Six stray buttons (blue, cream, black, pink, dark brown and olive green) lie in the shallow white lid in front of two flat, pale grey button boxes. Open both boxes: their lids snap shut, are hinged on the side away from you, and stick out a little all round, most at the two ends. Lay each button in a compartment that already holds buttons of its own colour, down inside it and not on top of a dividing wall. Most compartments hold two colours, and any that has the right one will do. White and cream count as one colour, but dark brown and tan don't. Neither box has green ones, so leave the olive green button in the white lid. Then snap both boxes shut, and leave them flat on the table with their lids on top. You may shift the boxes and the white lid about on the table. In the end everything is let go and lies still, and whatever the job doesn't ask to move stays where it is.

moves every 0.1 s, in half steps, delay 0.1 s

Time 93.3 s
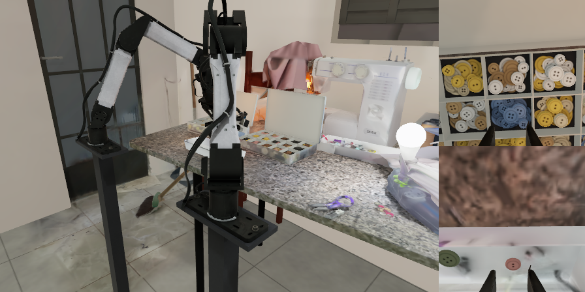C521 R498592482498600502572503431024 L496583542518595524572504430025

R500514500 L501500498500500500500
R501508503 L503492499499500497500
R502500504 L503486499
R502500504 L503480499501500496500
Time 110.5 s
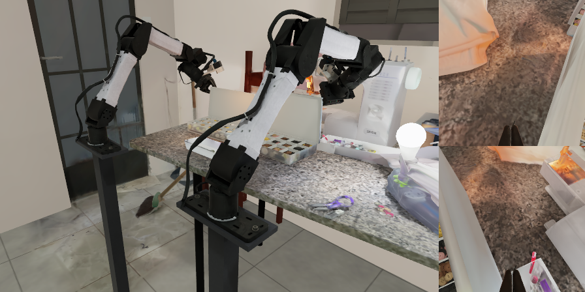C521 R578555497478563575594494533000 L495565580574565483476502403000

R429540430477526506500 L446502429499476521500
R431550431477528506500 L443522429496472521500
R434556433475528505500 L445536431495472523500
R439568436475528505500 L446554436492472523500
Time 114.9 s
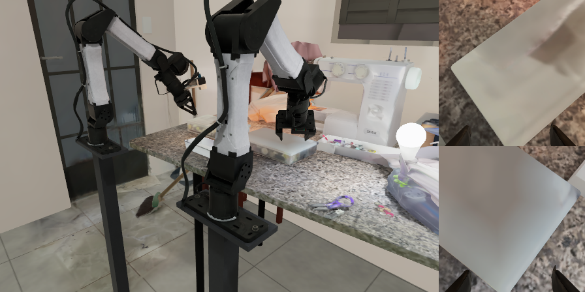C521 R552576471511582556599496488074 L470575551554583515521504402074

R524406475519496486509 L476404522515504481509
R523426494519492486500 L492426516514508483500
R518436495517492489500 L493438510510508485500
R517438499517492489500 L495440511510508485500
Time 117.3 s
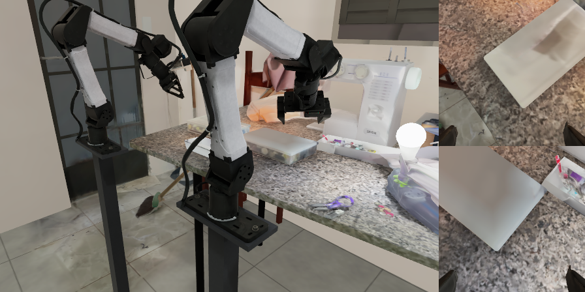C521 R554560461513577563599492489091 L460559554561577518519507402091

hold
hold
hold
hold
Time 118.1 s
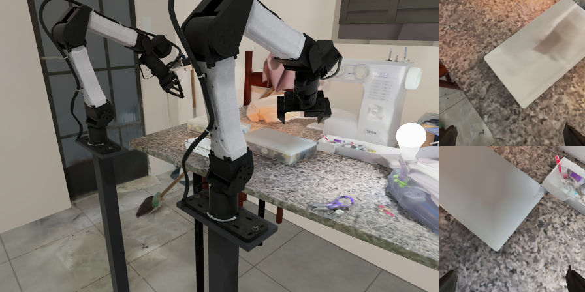C521 R554560461513577563599492489091 L460559554561577518519507402091

done
